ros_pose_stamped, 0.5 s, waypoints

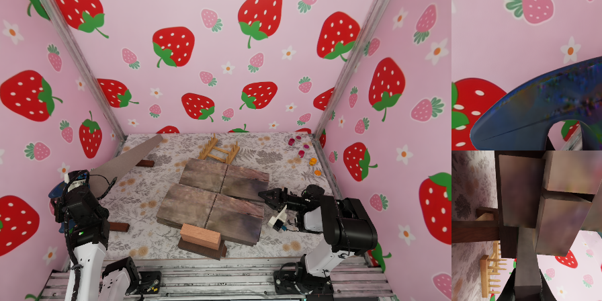R 266 -169 158, 24 97 1, -8 1 100, 20. L 191 510 269, 37 91 -16, 64 -38 -67, 27. Camera -122 -29 871, 66 0 -75, 0 -100 0
right_pose: {position: {x: 0.2658, y: -0.1691, z: 0.1582}, orientation: {x: 0.059, y: 0.701, z: 0.702, w: 0.114}}
right_gripper: {position: 0.0196}
left_pose: {position: {x: 0.1906, y: 0.5095, z: 0.2691}, orientation: {x: -0.745, y: -0.166, z: -0.370, w: 0.530}}
left_gripper: {position: 0.0271}

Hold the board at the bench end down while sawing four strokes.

right_pose: {position: {x: 0.2616, y: -0.1688, z: 0.1433}, orientation: {x: 0.100, y: 0.700, z: 0.702, w: 0.085}}
right_gripper: {position: 0.0581}
left_pose: {position: {x: 0.1392, y: 0.4955, z: 0.1438}, orientation: {x: -0.852, y: -0.263, z: -0.225, w: 0.392}}
left_gripper: {position: 0.0000}
